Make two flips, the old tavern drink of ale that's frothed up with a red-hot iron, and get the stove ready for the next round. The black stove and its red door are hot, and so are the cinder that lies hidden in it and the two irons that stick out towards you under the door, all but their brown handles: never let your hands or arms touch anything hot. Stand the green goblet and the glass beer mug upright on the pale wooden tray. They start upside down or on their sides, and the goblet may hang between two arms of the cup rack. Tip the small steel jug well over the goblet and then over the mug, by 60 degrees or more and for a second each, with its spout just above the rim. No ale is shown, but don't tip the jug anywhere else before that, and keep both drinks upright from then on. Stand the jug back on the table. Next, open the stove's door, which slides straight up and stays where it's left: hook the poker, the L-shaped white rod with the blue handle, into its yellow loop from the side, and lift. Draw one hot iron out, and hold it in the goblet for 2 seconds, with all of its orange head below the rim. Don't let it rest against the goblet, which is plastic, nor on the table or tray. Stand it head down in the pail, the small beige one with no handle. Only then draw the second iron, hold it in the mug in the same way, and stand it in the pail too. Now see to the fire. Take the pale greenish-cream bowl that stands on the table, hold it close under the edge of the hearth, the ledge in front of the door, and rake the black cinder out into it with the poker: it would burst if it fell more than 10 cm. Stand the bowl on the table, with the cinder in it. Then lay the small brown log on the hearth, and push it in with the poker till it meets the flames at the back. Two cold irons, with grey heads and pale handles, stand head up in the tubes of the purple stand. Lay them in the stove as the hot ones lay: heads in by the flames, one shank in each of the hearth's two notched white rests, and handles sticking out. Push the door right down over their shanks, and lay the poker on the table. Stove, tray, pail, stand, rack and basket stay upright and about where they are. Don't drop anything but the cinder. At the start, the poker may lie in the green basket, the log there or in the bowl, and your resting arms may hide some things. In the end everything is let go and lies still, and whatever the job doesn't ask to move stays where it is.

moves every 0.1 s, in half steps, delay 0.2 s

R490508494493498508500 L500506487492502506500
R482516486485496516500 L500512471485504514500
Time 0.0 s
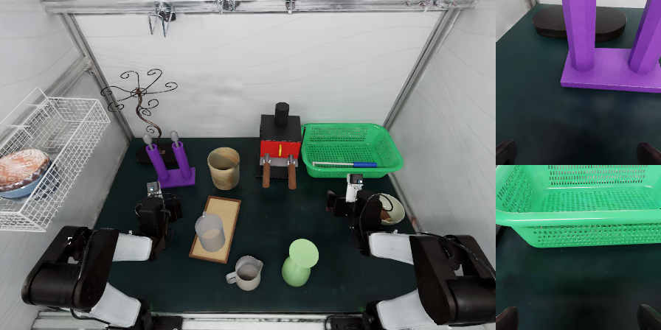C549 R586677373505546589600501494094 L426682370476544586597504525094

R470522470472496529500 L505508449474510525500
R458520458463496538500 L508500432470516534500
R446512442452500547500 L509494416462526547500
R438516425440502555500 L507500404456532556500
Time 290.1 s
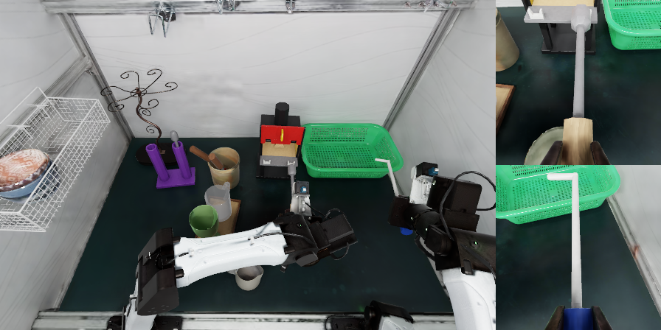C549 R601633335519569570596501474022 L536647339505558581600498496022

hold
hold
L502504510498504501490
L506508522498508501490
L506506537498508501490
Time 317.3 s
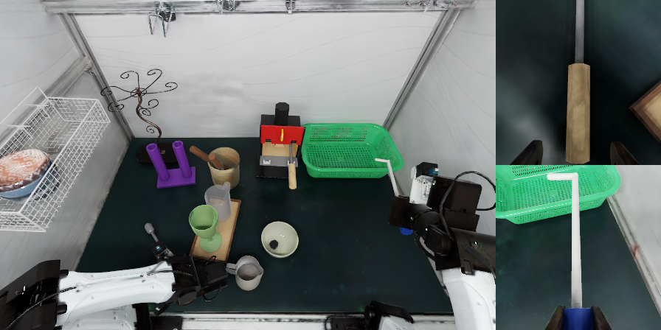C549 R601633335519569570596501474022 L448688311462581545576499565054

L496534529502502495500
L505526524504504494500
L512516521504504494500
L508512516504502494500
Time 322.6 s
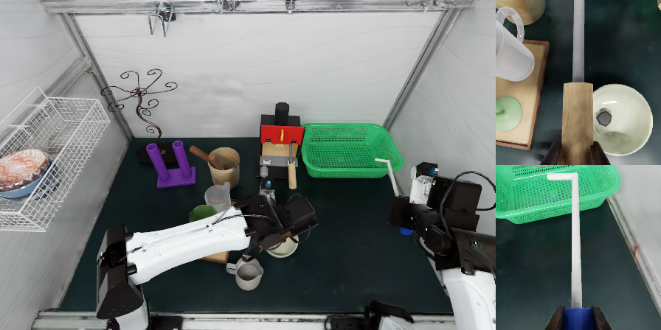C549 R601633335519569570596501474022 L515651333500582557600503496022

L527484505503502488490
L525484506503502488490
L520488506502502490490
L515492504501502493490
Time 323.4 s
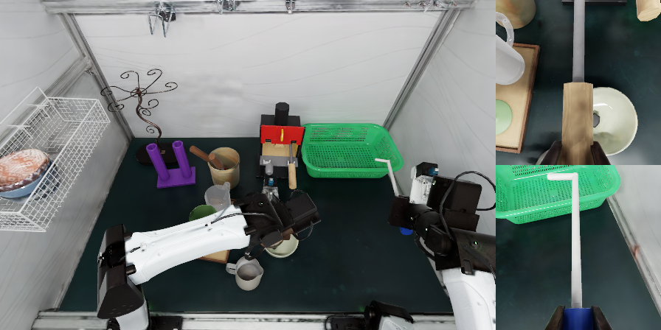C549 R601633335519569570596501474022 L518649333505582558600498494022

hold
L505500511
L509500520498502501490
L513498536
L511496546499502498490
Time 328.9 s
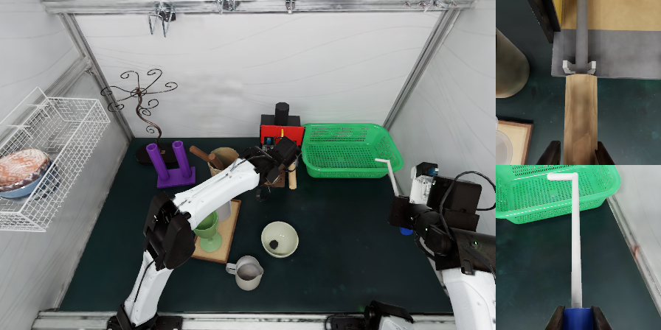C549 R601633335519569570596501474022 L519658377504582558600498496026

hold
hold
L501498502500500500530
L501498502499500498530
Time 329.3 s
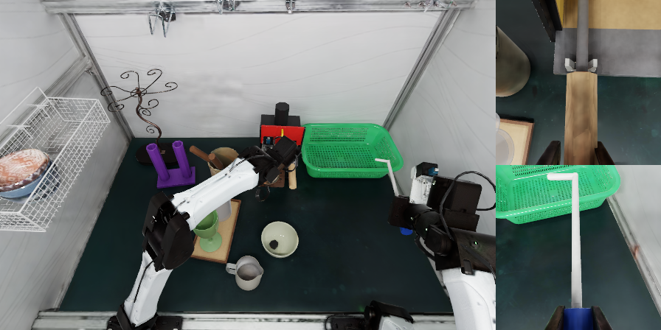C549 R601633335519569570596501474022 L519657376504582557600498496026

L501498502499500498516
L504498503
L504498503
L504496503
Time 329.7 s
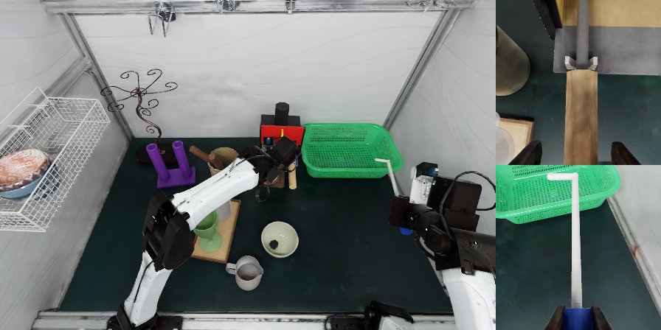C549 R601633335519569570596501474022 L519657376504582557600498496056

L504496503
hold
hold
L498506501
L500506500
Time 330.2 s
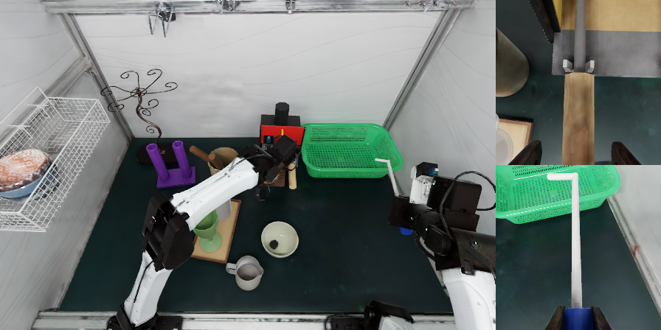C549 R601633335519569570597501474022 L519656376505582557600497496056

L500506500
L500506500
L500506500
L500506500
L500506500
L500504500
L500504500
L500504500
L500504500
L500504500
L500504500
L500504500
L500504500
L500504500
L498504501
L500504500
L500504500
L500504500
L500504500
L500504500
R495498498 L495492489501498502500
R488494497 L490480478500496504500
R464484504503494501490 L486454462
R446476508506492499490 L486426451
R420458514513486498490 L481412447499506503500
R407448520518484500490 L471410448496514502500
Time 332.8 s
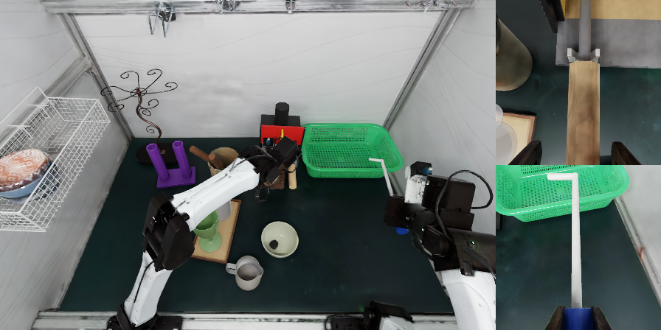C549 R594633336513568572598501481022 L518656373502584555600500496056

R402442518521486501490 L433418448495524503500
R404442517521492503490 L411424447493534503500
R400446519524500509490 L373434443491540504500
R401444520526508512490 L357438446494542501500
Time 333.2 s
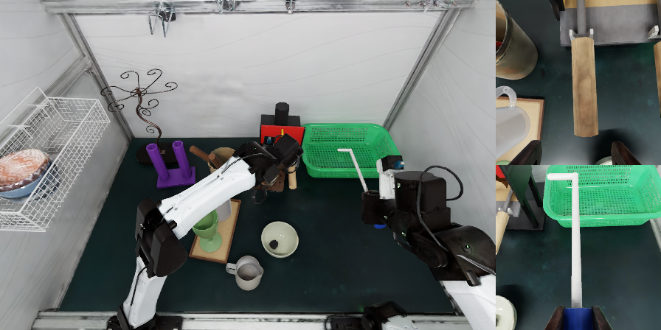C549 R574626338499563578600502500022 L512648364505586551599503487056

R400448519527512514490 L348450442496542497500
R399452517525512515490 L353456442501544493500
R407466518517504507490 L355460443507538488500
R413476517512496501490 L358462444515534484500
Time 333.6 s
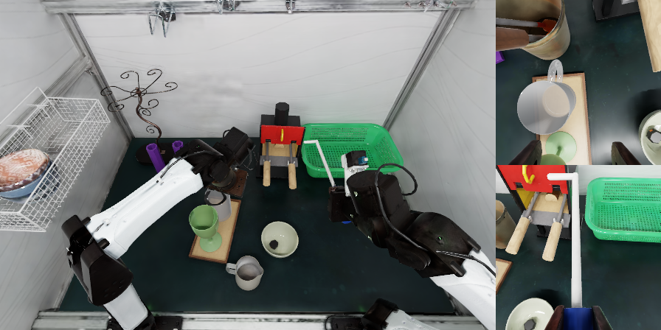C549 R552622339490557581599505509022 L485642355510589544596503472056

R444482531508496498490 L359464445521524483500
R464490541505498497490 L361462446528518484500
R488494550505502497490 L372464455532506487500
R500494555506502499490 L381468459532498489500
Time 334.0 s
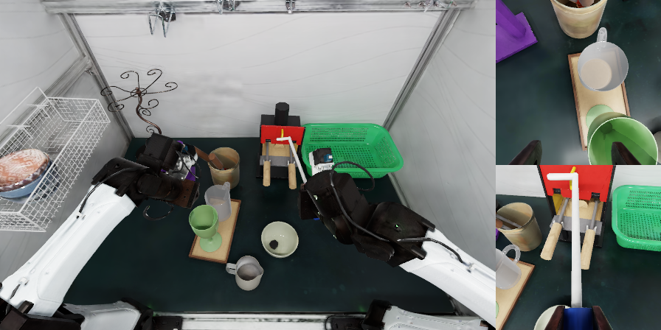C549 R539622342486556582599504514022 L456638345518586549595498469056

R504492551507502501490 L408472469530496493500
R503490547507502501490 L427478477529494495500
R504494536 L456480488521498497500
R507498530504504498490 L472482491517498499500
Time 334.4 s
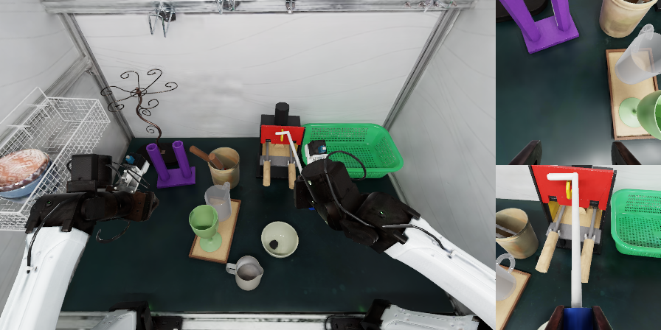C549 R540623349488555582599503512022 L434636338514579560598498480056

R507496519 L491482500513502498500
R504498514 L503484501511506499500
R502496510 L507484501511506499500
R504496509 L505484502511506499500
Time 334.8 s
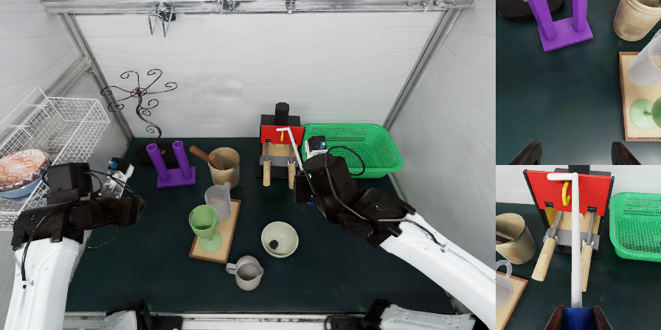C549 R540623352488555583599503512022 L430635337512577563599498483056

R504496509 L505484502511504499500
R504496509 L505484502511504499500
R503496507 L504486503509504500500
R504496505 L504490503
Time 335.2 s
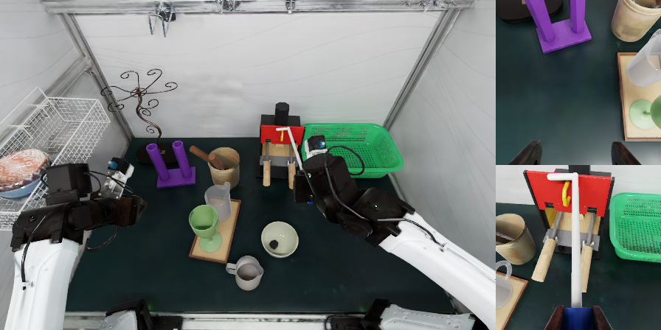C549 R540623352489555583599503512022 L430635337513576564598498482056

R504494503 L502496504
R504494503
R503496501
R503496501
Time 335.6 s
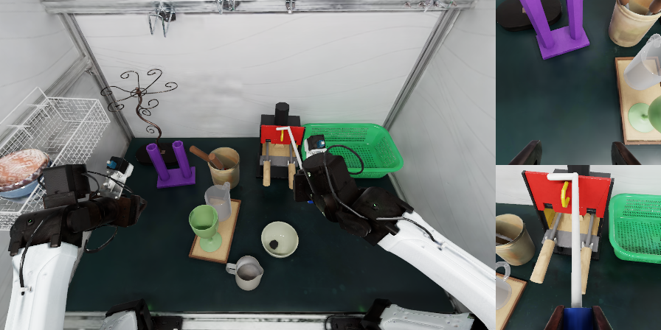C549 R540623353489555583599503512022 L431633337514574566598498481056

R503496501
R503496501
hold
hold
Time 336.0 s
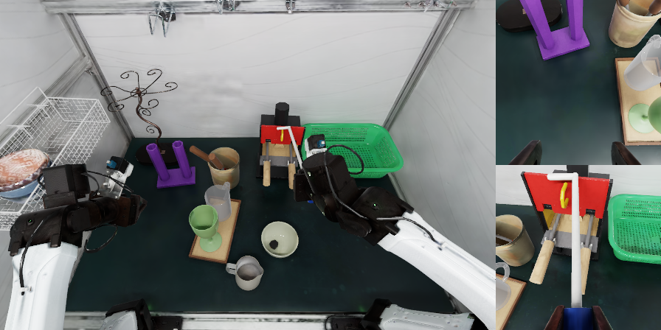C549 R540623353489554583599503511022 L431633337514574566598498481056

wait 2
R498508501
R495516503501504502490
R492534497495500498490
R489556492488494494490
R486570489483492493490
